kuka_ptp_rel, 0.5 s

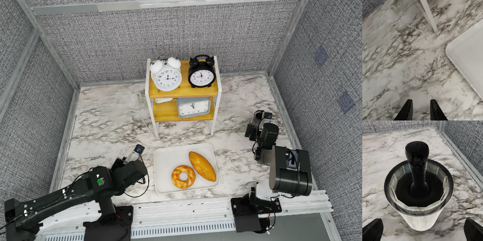R joints -15 82 17 37 0 1, 341 -395 81, 85 -23 -47, -26 -97 0, 91. L joints -67 45 41 -59 -40 -21, 167 186 176, 73 -6 -68, -42 -82 -38, 21. Camera -182 -6 997, 54 -2 -84, -6 -100 -2

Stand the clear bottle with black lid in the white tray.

R: PTP_REL {A1 -0.13, A2 9.16, A3 3.65, A4 3.50, A5 -0.20, A6 -0.49}
R: GRIP(92.4)
L: GRIP(21.3)
